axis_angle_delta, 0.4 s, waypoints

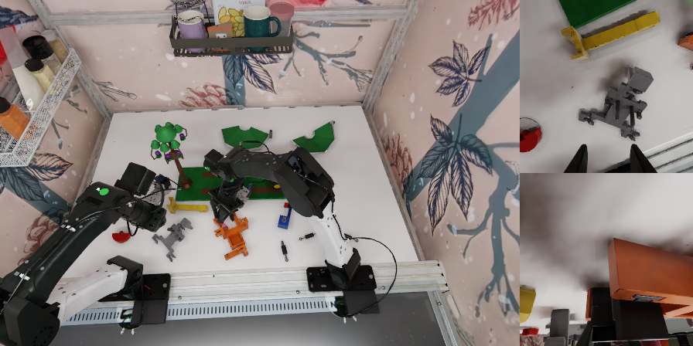R 203 62 44, -36 33 -87, -72 -69 4, 23. L 162 231 132, 23 -12 -97, -43 -90 1, 35. Camera -193 -48 893, 55 -3 -83, -4 -100 0

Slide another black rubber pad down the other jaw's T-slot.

right position: -0.1 0.1 0.0; rotation: -0.07 -0.18 0.98 4.4; gripper: 1.3
left position: 0.0 0.0 0.0; rotation: 0.28 0.94 0.21 0.1; gripper: 3.5
